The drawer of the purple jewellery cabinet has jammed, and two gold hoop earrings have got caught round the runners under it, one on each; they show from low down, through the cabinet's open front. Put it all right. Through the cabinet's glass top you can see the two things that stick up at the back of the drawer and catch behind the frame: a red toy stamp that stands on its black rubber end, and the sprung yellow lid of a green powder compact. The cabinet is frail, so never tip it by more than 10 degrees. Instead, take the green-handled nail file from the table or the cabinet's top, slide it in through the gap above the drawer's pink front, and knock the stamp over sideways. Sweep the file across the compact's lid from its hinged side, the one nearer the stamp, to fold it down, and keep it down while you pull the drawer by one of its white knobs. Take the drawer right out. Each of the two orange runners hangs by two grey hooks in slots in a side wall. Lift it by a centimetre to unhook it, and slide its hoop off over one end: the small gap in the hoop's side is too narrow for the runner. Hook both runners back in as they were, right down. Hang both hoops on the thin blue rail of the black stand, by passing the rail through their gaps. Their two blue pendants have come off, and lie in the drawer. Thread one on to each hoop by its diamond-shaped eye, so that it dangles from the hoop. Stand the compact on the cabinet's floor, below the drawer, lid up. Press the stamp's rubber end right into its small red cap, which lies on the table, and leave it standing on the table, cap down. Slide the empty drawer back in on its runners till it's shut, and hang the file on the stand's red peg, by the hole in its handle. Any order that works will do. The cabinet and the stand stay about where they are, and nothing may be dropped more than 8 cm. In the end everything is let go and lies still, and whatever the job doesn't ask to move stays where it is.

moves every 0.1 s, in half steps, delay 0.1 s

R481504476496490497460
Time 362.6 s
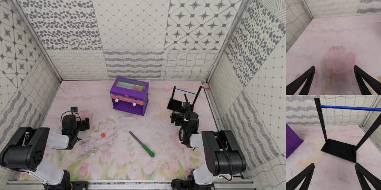C551 R559698379502543590600500498095 L402709373482554583598511514095

R460506453492482497460
R463506454492482497474
R450506447491476496494
R448514441488472495500
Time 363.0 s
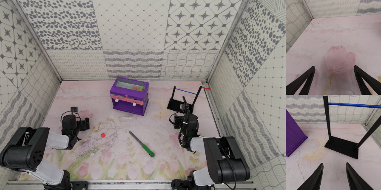C551 R556698374497544590600499503052 L402709373482554583598511514095

R437522424486468494500
R435520421485466492500
R432522420483466493500
R436526418481466494500
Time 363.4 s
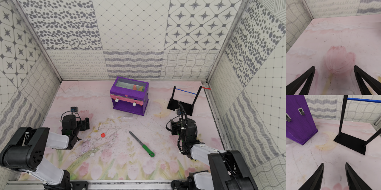C551 R547699365486548586598498518050 L402709373482554583598511514095

R437530415480466492500
R440534414478466491500
R440534414478466491500
R444536412478468491500
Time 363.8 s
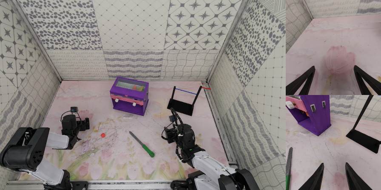C551 R537699354473553580594497534050 L402709373482554583598511514095

R445538409478468491500
R448538410477470489500
R452536414478472489500
R460534422479476490500
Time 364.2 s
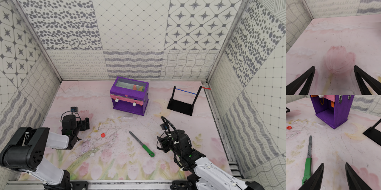C551 R525701341459559569585497553050 L402709373482554583598511514095

R469528435482482491500
R477522446485488492500
R487516466490494494500
R489508474494496496500
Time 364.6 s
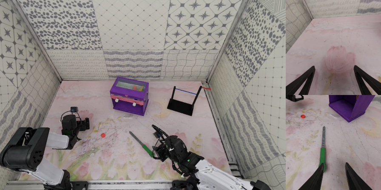C551 R519705330453567558577499564050 L402709373482554583598511514095

R488502481496498497500
R486500480497496499500
R487498484497496499500
R490494489
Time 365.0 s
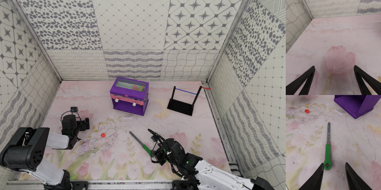C551 R517707326452569554574499567050 L402709373482554583598511514095

R490494489497498499500
R488492490498498501500
R487492491498498501500
R489488496
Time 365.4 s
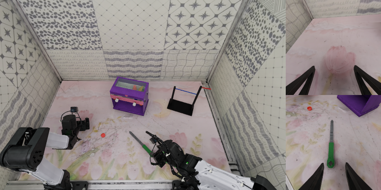C551 R516707324451571551572500569050 L402709373482554583598511514095

R491486500
R494486505
R494486505
R494486505
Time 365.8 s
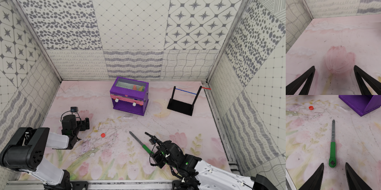C551 R515707323450571550572501570050 L402709373482554583598511514095

R494486505
R494486505
R494486505
R494486505
R496488505
R497492504
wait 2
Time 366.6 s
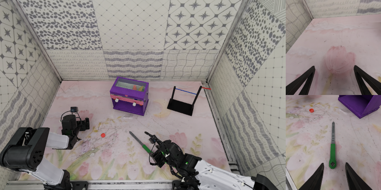C551 R514706323450570551572501569050 L402709373482554583598511514095

hold
R488512508
R478526518
R466538526
R461536529505502504500
R464514527509502509500
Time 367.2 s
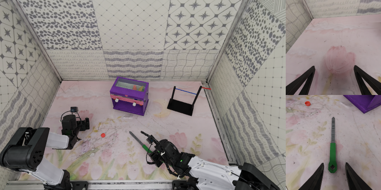C551 R513712325454574548572500569050 L402709373482554583598511514095

R464504527511502512500
R469500527511504512500
R475510522507502510500
R479508520506502508500
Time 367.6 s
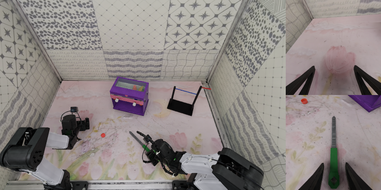C551 R509717327454574550573499569050 L402709373482554583598511514095

R480502519507502510500
R483500515506502508500
R487502514505500506500
R488506513505500504500
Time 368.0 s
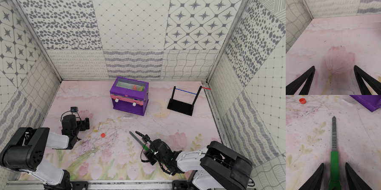C551 R507719329453572551573500568050 L402709373482554583598511514095

R488508513
R494506510
R500506504
R504506500
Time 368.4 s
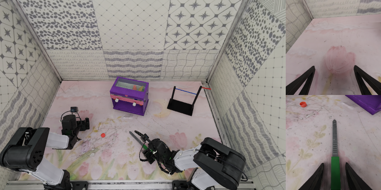C551 R504719331452570552573500568050 L402709373482554583598511514095

R504506500
R504506500
R504506500
R504506500
R504506500
R504506500
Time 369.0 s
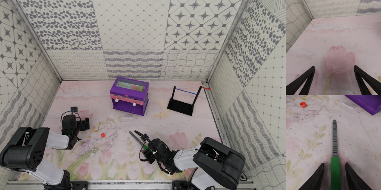C551 R504719331451570552573500568050 L402709373482554583598511514095

R505506497
R505506497
R507506496
R505506497
R507506496
R504506495
R504506495499500498460
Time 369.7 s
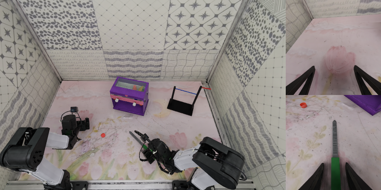C551 R504719331451570552573500568050 L402709373482554583598511514095

R507506496499500498460
R507508496499500498469
R507506496499500498483
R507508496499500498483
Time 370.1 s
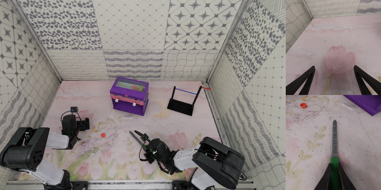C551 R504719331451570552573500568017 L402709373482554583598511514095

R507508496499500498483
R507506496
R506506495
R507508496
R509508495
R509508495
R506506495
R506508495
R509508495
R509506495
R509506495
R509508495
R509508495
R507506496
R506484495
R509462495
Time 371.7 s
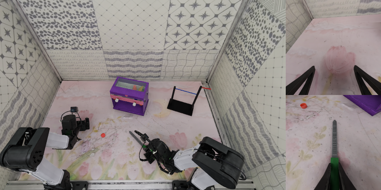C551 R504719331451570552573500568018 L402709373482554583598511514095

R497440499499510498490
R483430506499522498490
R474440506495536496490
R479454506492548493490
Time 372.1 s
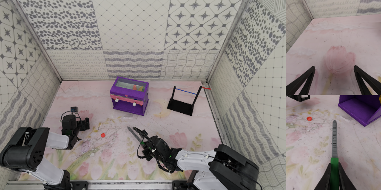C551 R500707333451567556576501565018 L402709373482554583598511514095

R485458510492558493490
R488460515494562492490
R491460518495564491490
R492456520498566492490
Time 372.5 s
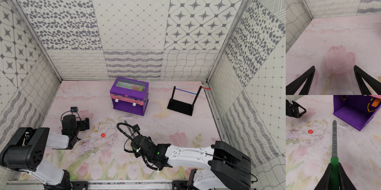C551 R491697334463568563588503547018 L402709373482554583598511514095

R494454519498566492490
R495452516500566491490
R498452514500564491490
R499452512501564488490
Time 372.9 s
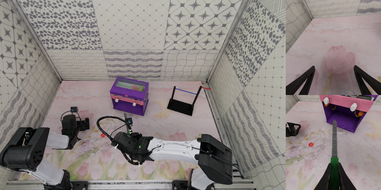C551 R482687337481569570598506521017 L402709373482554583598511514095

R503452510502564486490
R505450509501562484490
R517460516503556483490
R531466522502548481490
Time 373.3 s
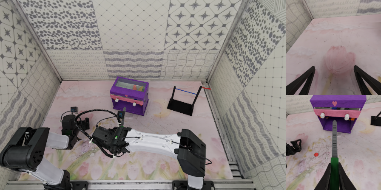C551 R472678341499569572599509492017 L402709373482554583598511514095

R548484527503534479490
R553496529503522479490
R553502529503514479490
R540502522502508481490
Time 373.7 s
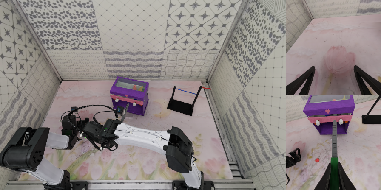C551 R473675344512570571597508477017 L402709373482554583598511514095

R530502519503504485490
R525500519503502485490
R525502519503502485490
R524502521503500485490
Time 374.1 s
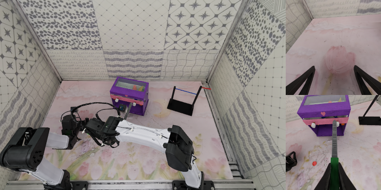C551 R476675347515570570596506474017 L402709373482554583598511514095

R523504524504500487490
R521504519503500487490
R520504512502500486490
R521506505502500486490
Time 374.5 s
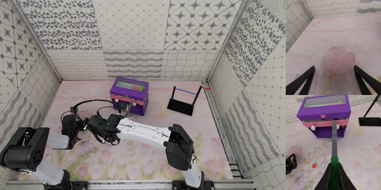C551 R476675350515570570596507473017 L402709373482554583598511514095

R520506503502500486490
R520506503502500486490
R520506503502500486490
R520506503502500486490
R520506503502500486490
R520506503502500486490
R519506502500500487490
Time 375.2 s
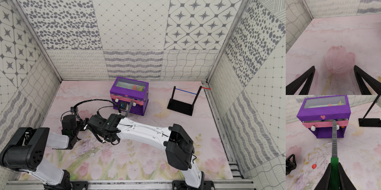C551 R476675350515569571596506474017 L402709373482554583598511514095

R513506500500500491490
R510506497501500493490
R508506498499500494490
R508504498
